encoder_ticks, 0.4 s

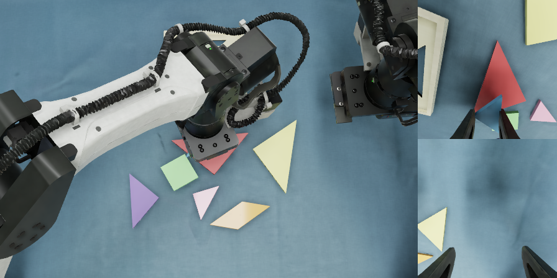R joints 17 91 68 -62 1 11, 284 -228 101, 9 1 -100, 9 -100 0, 76. L joints -50 122 93 -62 0 17, 256 4 35, -1 2 -100, -92 -39 1, 27. Camera 2 1 853, 30 -1 -96, 0 -100 1
2239,3083,2818,1347,2061,2177,76,1477,3438,3108,1340,2046,2241,27

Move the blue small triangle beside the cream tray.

2239,3083,2818,1347,2061,2177,76,1601,3402,3074,1342,2046,2366,16
